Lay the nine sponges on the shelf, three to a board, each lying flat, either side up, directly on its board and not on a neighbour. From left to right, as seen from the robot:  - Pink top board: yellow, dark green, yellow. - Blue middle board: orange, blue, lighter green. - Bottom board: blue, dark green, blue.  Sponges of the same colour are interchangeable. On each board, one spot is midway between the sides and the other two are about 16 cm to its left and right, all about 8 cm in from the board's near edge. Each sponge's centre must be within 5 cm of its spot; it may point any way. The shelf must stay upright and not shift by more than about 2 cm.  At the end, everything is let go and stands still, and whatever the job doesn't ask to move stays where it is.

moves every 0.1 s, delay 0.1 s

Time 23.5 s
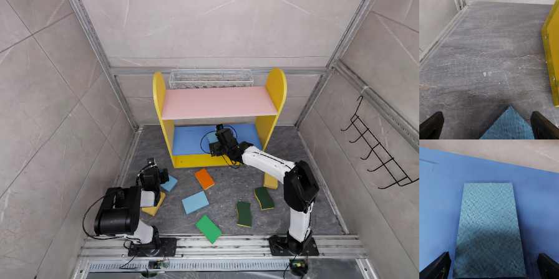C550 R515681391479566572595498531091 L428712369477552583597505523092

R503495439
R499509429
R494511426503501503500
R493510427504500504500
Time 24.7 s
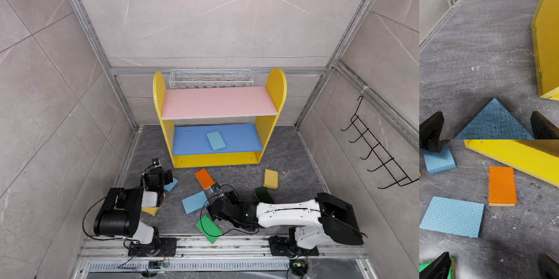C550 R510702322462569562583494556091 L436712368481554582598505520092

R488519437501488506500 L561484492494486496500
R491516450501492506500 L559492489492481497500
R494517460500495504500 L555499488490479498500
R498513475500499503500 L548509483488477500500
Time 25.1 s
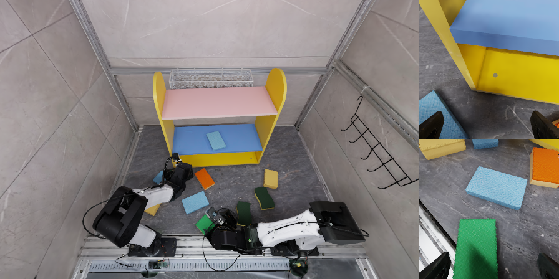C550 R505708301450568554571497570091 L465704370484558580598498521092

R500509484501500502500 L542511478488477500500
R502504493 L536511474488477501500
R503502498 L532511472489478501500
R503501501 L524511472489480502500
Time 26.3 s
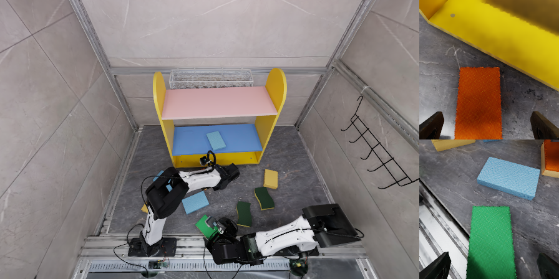C550 R505711295449567554571498570091 L500708362469574560586494551092

L492502493497499505500
L493502494497499505500
L495502496498499504500
L496500498
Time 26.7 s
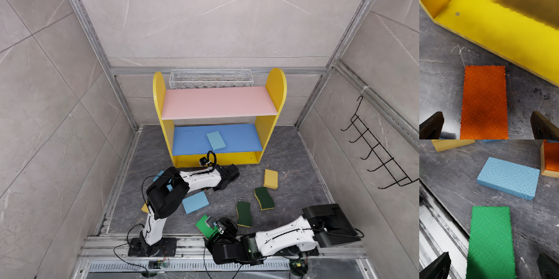C550 R505711295449567554571498570091 L499709360467574558585498552092

L497499499
hold
hold
hold
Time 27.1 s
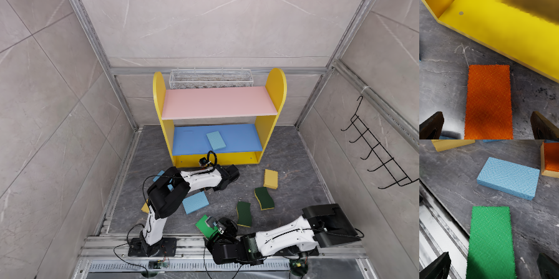C550 R505711295449567554571498570091 L498709360465575557585500553092

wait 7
R498505501 L499503504
R496509501 L497508507
R494520502 L495518509
R493530503 L494529510
R494531503 L491535507
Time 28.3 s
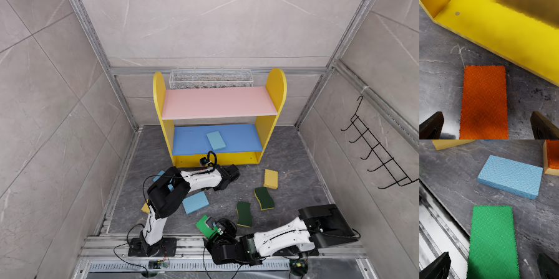C550 R504716295449567554571497570091 L499711361466574558585498552092

R494526502 L491535505
R492515502499500503500 L494525503
R493509502499500503500 L496518503
R494506502 L495513502
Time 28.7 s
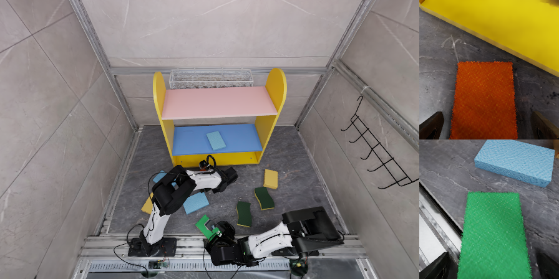C550 R503722295449567554571497570091 L498719362466574558585499552092

R497506502 L494511501
R499506502 L492511500
R500507502 L492510500498501503500
R500506502 L491510499498501503500
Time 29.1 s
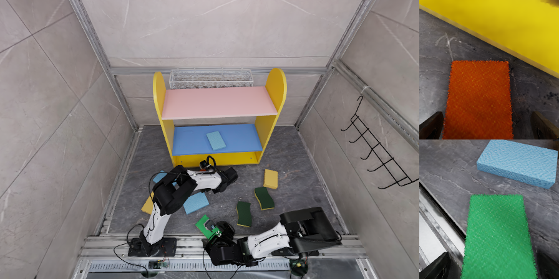C550 R502722295448566554571499570091 L499719363467574559585497552092

R500506502 L491510499498500503500
R501506502500499498464 L491508499498500503465
R501505502500499498464 L492506500498500502465
R501505501500499498481 L495503500499500501481
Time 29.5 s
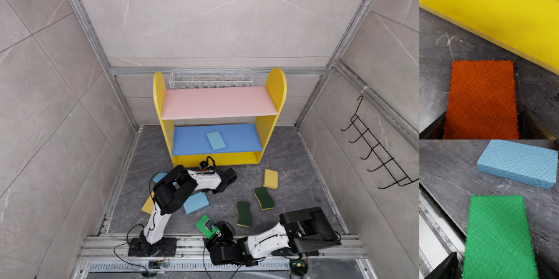C550 R502722296447565554571499570066 L497721363466574558586499552067

R502505500 L498501499
R502504500
R503504500
R503500499 L499494499
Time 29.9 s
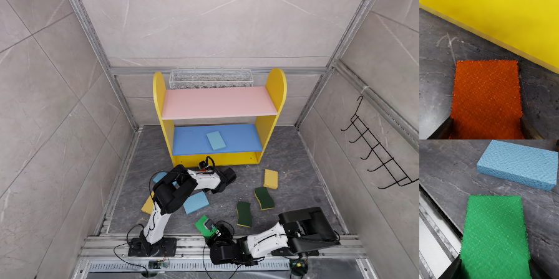C550 R502722296447565554571500570056 L496722363466574558586499552057

R503497499 L499488499
R504487499 L501474497
R505477498 L503461496
R505469497 L505457496
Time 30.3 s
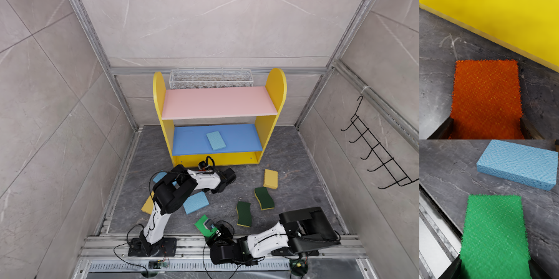C550 R503722296448566554571498570056 L495721362464574557586502552057

R501462496 L508457497502500497500
R497463496499501503500 L507468498502500497500
R497469497499501504500 L506478497502500497500
R497478497500501504500 L506483498502500497500
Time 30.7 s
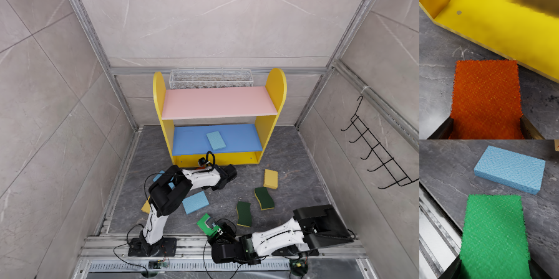C550 R505716296450568554571495571056 L495713362463574556585503552057

R496482497499501504500 L507484499503500496500
R494483497499501505500 L508484500503500496500
R492482497499501506500 L508484500503500496500
R490481496499501507500 L508485500503500496500
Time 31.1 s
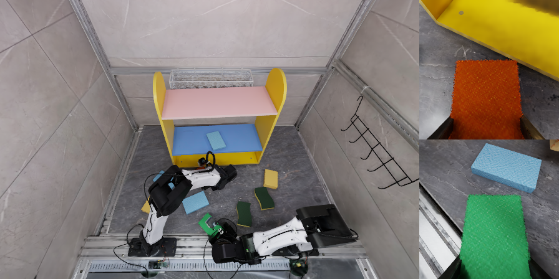C550 R507716296452569554570493571056 L495713361463574556586504552057

R490480496499501507500 L506489501502500496500
R491482497499501507500 L503495501
R494487498500501505500
R498495500
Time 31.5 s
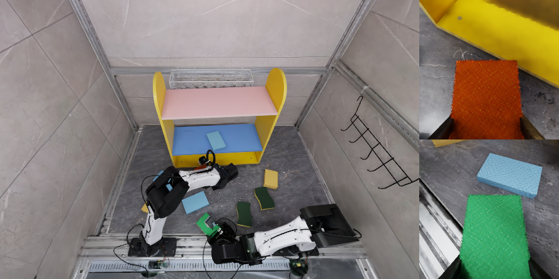C550 R504711295449567553571498571056 L497709361466574558586499552057

hold
hold
R500500502
hold
